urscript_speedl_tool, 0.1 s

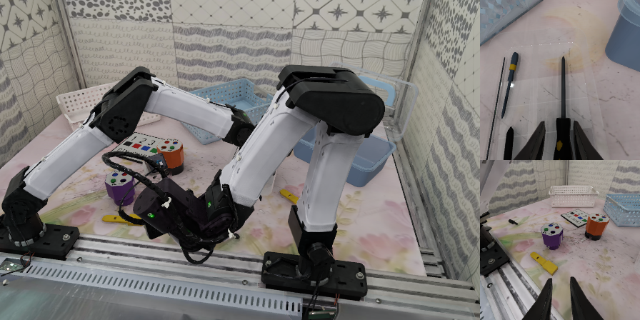R -171 515 568, -52 32 80, 84 0 54, 22. L 56 610 815, 16 73 67, 96 5 -28, 33. Camera 638, 0 59 81, 100 0 0

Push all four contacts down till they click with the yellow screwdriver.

speedl(in_tool([0.000, 0.000, 0.000, 0.00, 0.00, 0.00]), a=5) # right
rq_move(194) # right
speedl(in_tool([-0.015, 0.002, 0.018, -0.03, 0.02, -0.01]), a=5) # left
rq_move(163) # left
